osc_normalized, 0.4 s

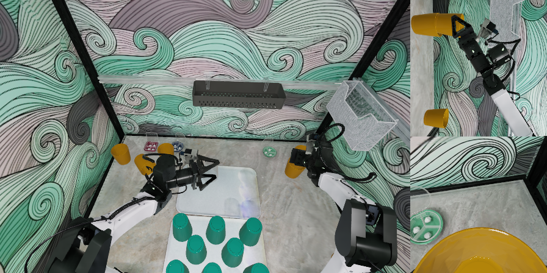R 533 -390 157, 84 -14 -53, -16 -99 0, 83. L 350 18 262, 34 -94 -6, 1 -6 100, 92. Camera -46 39 852, 69 3 -72, 5 -100 1

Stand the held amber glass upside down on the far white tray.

[-0.001, 0.002, 0.002, 0.000, 0.000, 0.000, 0.09, 0.027, -0.013, 0.005, -0.026, 0.015, 0.004, -1.00]
